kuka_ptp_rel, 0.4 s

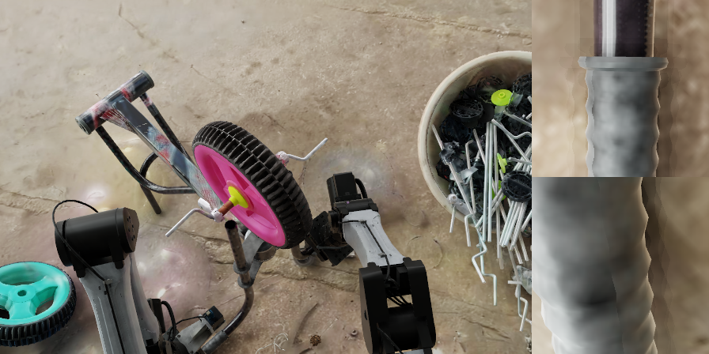R joints 28 174 137 -43 -22 58, 463 104 22, -2 41 -91, -47 -81 -35, 18. L joints 33 145 14 50 22 58, 170 246 19, 34 -23 -91, -47 -88 5, 24. Camera 2 0 1134, 46 20 -86, 34 -94 -4

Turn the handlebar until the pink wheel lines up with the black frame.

R: PTP_REL {A1 -0.06, A2 -0.09, A3 -0.10, A4 -0.01, A5 -0.09, A6 -0.20}
R: GRIP(11.9)
L: PTP_REL {A1 -0.03, A2 0.23, A3 -0.13, A4 0.65, A5 0.00, A6 0.03}
L: GRIP(17.1)
